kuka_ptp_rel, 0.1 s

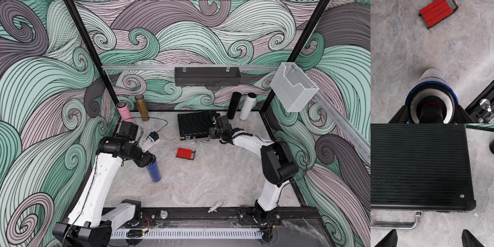R joints 25 106 70 -13 11 11, 452 -136 115, 67 10 -73, 15 -99 1, 69. L joints -9 63 72 -79 15 34, 206 230 244, 30 -30 -91, -71 -70 0, 50. Camera -131 56 876, 65 0 -76, 0 -100 -1

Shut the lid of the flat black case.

R: PTP_REL {A1 -0.01, A2 -1.55, A3 -0.23, A4 -1.31, A5 0.04, A6 0.09}
R: GRIP(69.9)
L: PTP_REL {A1 0.89, A2 0.88, A3 2.64, A4 -2.87, A5 0.76, A6 1.11}
L: GRIP(50.1)
